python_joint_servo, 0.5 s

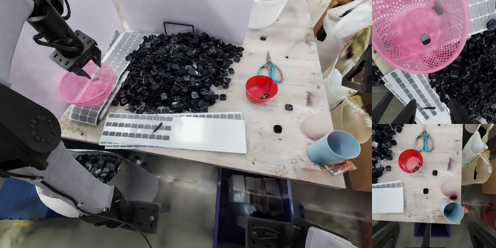R joints -13 78 100 -83 -5 -11, 284 -280 310, 47 -2 -88, -2 -100 1, 92. L joints 18 109 113 -82 -2 -45, 375 364 208, 17 12 -98, 89 -45 10, 45. Camera 56 5 553, 43 13 -90, 13 -99 -8
right.servo_j([-0.229, 1.357, 1.743, -1.457, -0.082, -0.198])
right.gripper.move(0.092)
left.servo_j([0.322, 1.904, 1.978, -1.433, -0.043, -0.786])
left.gripper.move(0.045)

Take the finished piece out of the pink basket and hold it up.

left.servo_j([0.383, 2.250, 2.241, -1.478, -0.142, -1.175])
left.gripper.move(0.044)
